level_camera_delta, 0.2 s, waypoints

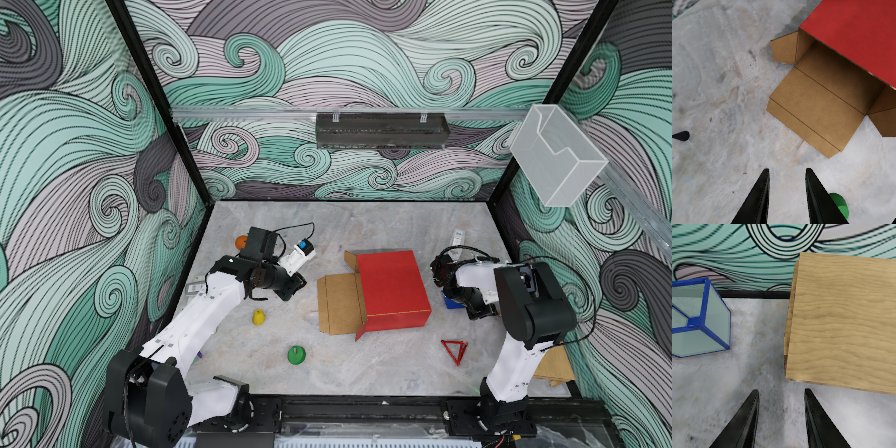R 459 838 392, 78 62 1, 1 0 -100, 37. L -101 714 411, 42 82 40, 69 0 -72, 30. Camera 884, 0 76 65, 100 0 0

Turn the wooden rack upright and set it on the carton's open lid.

R520517496500510495501 L499501501500498501501
